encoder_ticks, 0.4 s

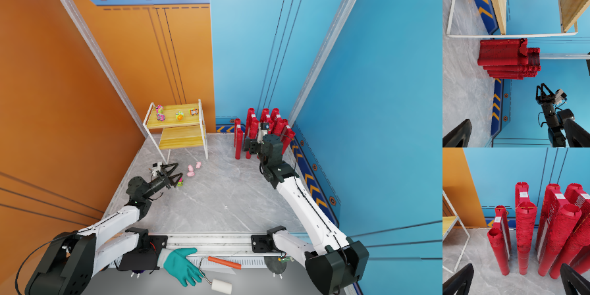R joints 15 68 62 -10 13 4, 394 -234 326, 96 3 -27, 3 -100 0, 92. L joints -7 65 13 51 40 -91, 293 158 198, 68 -74 -1, 2 0 100, 92. Camera -54 -62 794, 64 0 -77, 0 -100 0
2224,2823,2753,1932,2196,2092,92,1966,2785,2201,2623,2504,1018,92

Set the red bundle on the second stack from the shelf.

done
